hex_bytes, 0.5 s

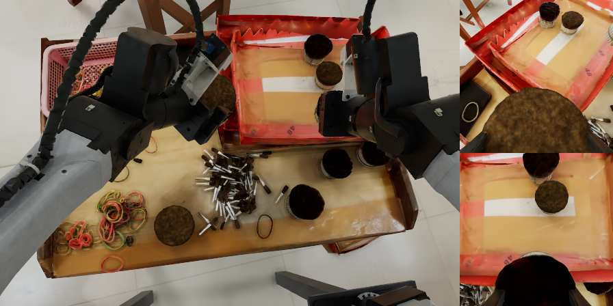R 213 507 229, 0 88 48, 100 0 2, 49. L -6 504 245, 55 69 47, 68 -3 -73, 81. Camera 655, 6 96 28, 100 -6 0

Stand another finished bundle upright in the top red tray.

A2D95A92D78E8078D9EBD9C88219D589980277C8ED
